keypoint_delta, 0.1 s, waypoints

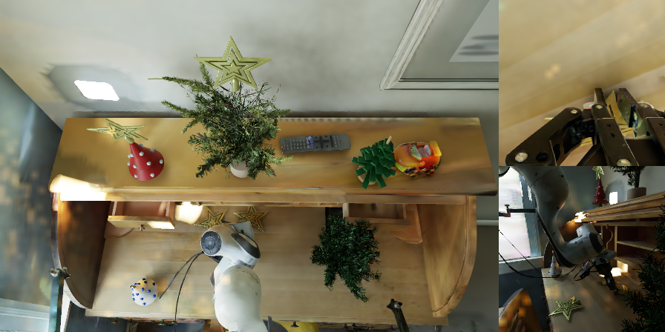R -88 1398 379, 22 91 34, -85 0 53, 16. Camera 1413, -4 91 42, 100 4 0

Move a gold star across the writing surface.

R499487497487501508514501491
